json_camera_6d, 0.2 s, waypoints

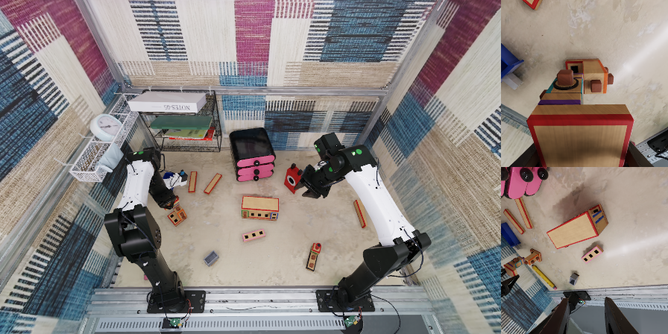R 177 82 748, -44 46 77, 74 67 3, 34. L -341 138 855, 0 66 75, 69 54 -48, 63. Camera 911, 1 -63 -78
{"right": {"position": [0.177, 0.082, 0.748], "rotation": [0.505, -0.583, 0.636, 0.742, 0.670, 0.026], "gripper": 0.034}, "left": {"position": [-0.341, 0.138, 0.855], "rotation": [0.724, -0.519, 0.455, 0.690, 0.544, -0.478], "gripper": 0.063}}

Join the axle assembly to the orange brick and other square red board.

{"right": {"position": [0.176, 0.082, 0.748], "rotation": [0.505, -0.583, 0.636, 0.742, 0.670, 0.026], "gripper": 0.035}, "left": {"position": [-0.342, 0.142, 0.864], "rotation": [0.724, -0.533, 0.437, 0.689, 0.563, -0.456], "gripper": 0.023}}
